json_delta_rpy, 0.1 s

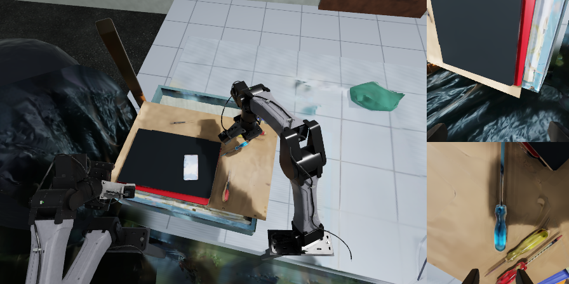R 376 -138 76, -1 -1 -100, 87 48 -2, 35. L 150 306 181, 49 -7 -87, -86 12 -50, 92. Camera -100 -36 914, 47 2 -88, 2 -100 -2

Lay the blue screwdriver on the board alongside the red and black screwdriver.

{"right": {"position": {"x": -0.2, "y": 0.5, "z": -8.4}, "rotation": {"roll": 0.0, "pitch": 0.1, "yaw": -0.2}, "grip": 0.37}}
